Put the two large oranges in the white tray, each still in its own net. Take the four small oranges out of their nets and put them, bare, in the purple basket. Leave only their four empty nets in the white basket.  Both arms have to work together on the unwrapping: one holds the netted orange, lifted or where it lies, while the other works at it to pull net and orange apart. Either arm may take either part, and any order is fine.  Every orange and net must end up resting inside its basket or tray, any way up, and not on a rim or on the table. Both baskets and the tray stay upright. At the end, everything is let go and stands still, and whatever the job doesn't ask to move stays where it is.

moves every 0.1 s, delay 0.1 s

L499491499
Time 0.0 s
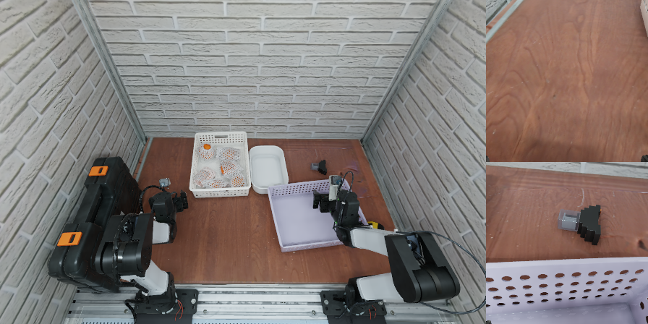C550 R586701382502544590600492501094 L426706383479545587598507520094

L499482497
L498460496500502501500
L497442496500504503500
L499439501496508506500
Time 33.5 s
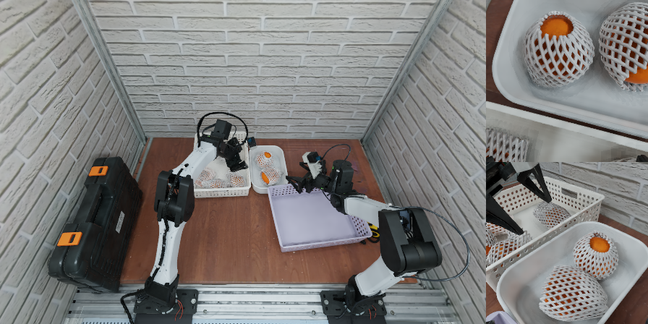C550 R548682395427529562566504575090 L500691417555577532525522406088

R476497502503486502500 L472481510505504497500
R476498501502486503494 L470486511504504497500
R474498501502484503494 L471493510502504498500
R470498504503482503500 L467497512502505497500
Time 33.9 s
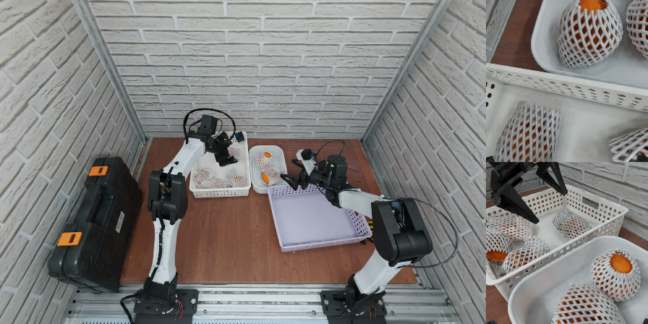C550 R542681397419525553556504583084 L489687423556574537525527407088

R477499501502486502500 L475502508500504498500
R477500499502485503500 L470506508500504498500
R476501499501484503500 L472506507500504498500
R474501501501484503500 L473504508501505497500
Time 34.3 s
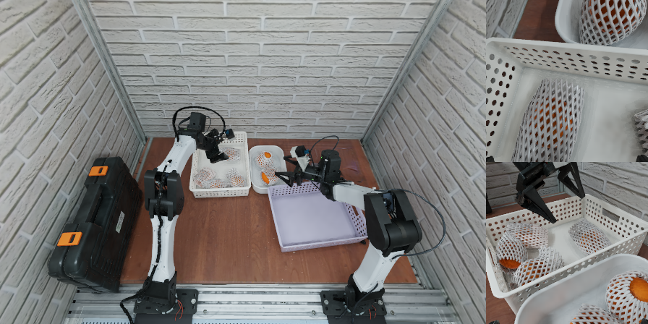C550 R536680399413522545546502589084 L480688427557573538526528408088

R477503499501486502500 L476503507500504497500
R478503497500486502500 L480502504500504498500
R479503498500486502500 L487501501499504498500
R480505499499486502500 L492501498499504498500
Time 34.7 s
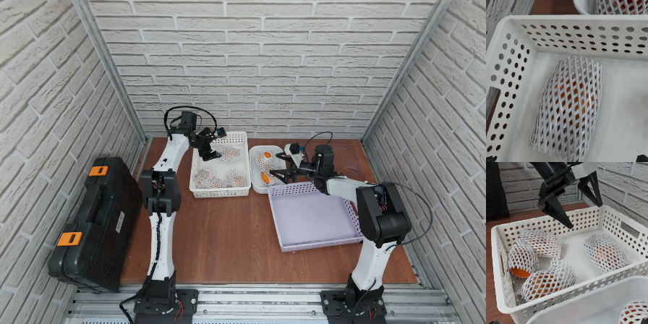C550 R529679401407518533534500594084 L471690431557572539525530408088

R482507498498488501500 L493500498499504497500
R485508496497489501500 L492501498499503497500
R488508495497491501500 L493501498499503497500
R488508496497492501500 L495500497499502498500
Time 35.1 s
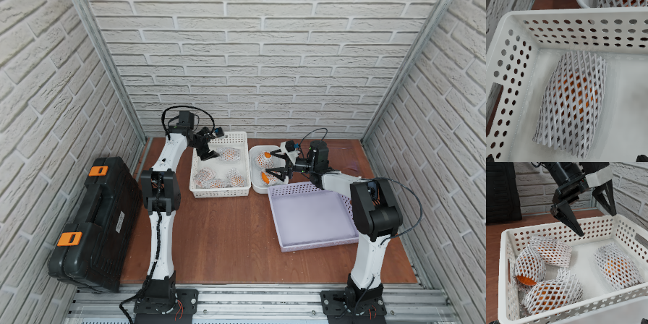C550 R525678402405516526526499596084 L470690432558572538524530408088

R488508497497492500500 L498499497499502498500
R487507498497492500500 L499499497499502498500
R489508497497492500500 L499499497499502498500
R492509496497494500500 L499499497499502498500
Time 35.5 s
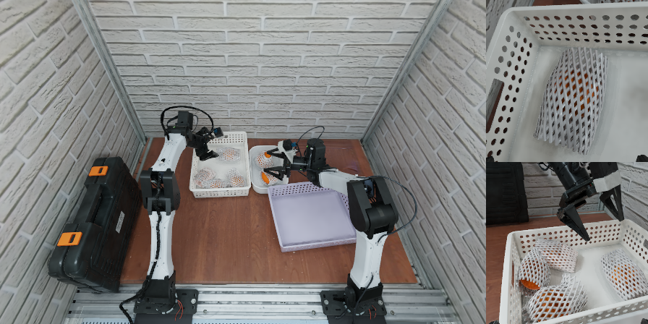C550 R522678402403515521521498598084 L469690432558572538524530408088

R495510495496495500500 L499499497499502498500
R496510495496496500500 L499500498
R496509496496497500500
R496509496496497500500
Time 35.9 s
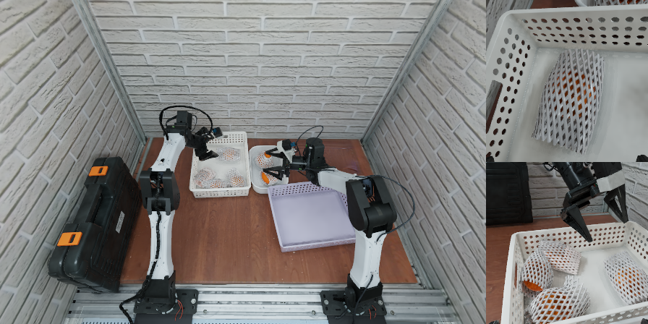C550 R522678402403515519519498598084 L469690431559571537523529407088

R497508497497498499500
R498505498
hold
hold
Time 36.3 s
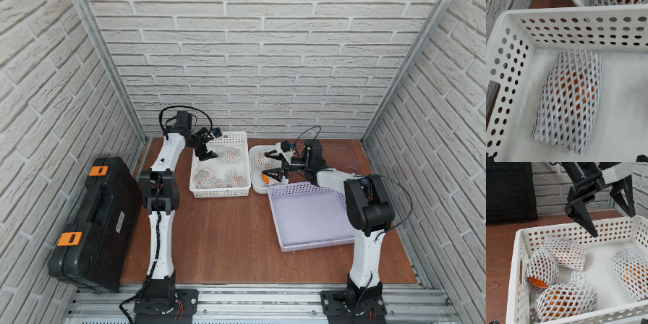C550 R521680401403516517517501599084 L469690431560571536523528407088

hold
hold
L505509504
L509518507501501501500
L515529512502501502500
